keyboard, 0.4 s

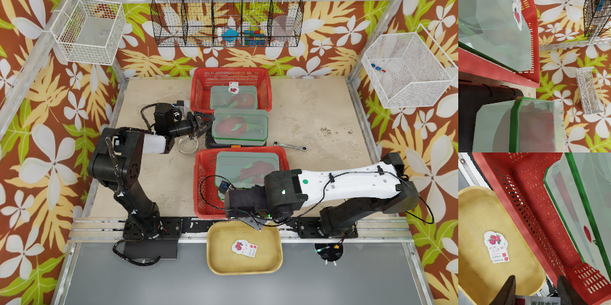R 51 696 199, -20 96 19, 48 -8 87, 38. L -79 745 556, 88 22 41, 25 -97 -3, 43. Camera 887, -1 87 49, 100 1 0

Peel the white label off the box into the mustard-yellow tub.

R> a13 f28 s35 k2 q6 l2 x5 L> x4
